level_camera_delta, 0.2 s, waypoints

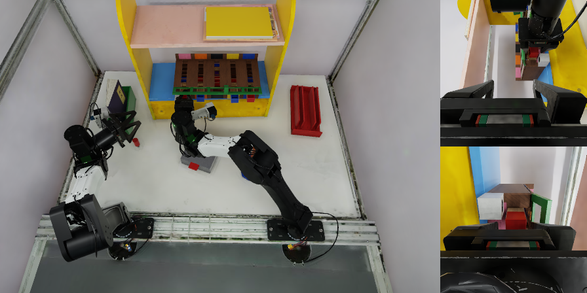R -120 778 654, -1 0 100, 0 -100 0, 45. L -274 716 504, 72 0 70, 0 100 0, 55. Camera 969, 1 87 49, 100 -1 0

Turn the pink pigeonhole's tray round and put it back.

R500500500500500500499 L500500500500500500501
